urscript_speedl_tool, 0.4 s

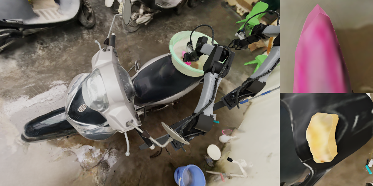R 948 633 837, -6 94 33, 100 3 9, 86. L 551 722 704, 11 91 40, 98 -17 14, 48. Camera 1621, 21 87 44, 97 -23 0

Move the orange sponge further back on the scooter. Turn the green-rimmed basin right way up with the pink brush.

speedl(in_tool([-0.001, 0.000, 0.000, 0.00, 0.01, -0.01]), a=5) # right
rq_move(19) # right
speedl(in_tool([-0.005, -0.001, 0.011, -0.01, 0.01, 0.00]), a=5) # left
rq_move(66) # left
